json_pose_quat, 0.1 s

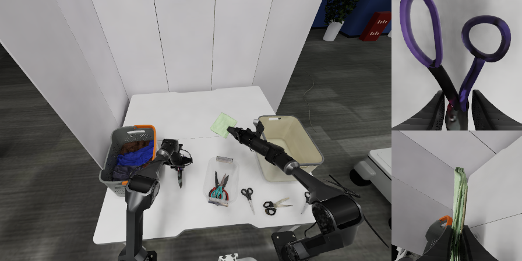R 453 -116 346, 79 60 -15, 23 -50 -84, 6. L 423 146 90, 4 -10 -99, -7 -99 10, 26. Camera -94 70 936, 69 -3 -73, -7 -100 -3
{"right": {"position": [0.453, -0.116, 0.346], "rotation": [0.482, -0.745, 0.133, -0.441], "gripper": 0.006}, "left": {"position": [0.423, 0.146, 0.090], "rotation": [0.050, 0.998, -0.035, 0.022], "gripper": 0.026}}

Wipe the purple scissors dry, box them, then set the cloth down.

{"right": {"gripper": 0.000}, "left": {"position": [0.406, 0.129, 0.125], "rotation": [0.091, 0.993, 0.066, 0.031], "gripper": 0.000}}
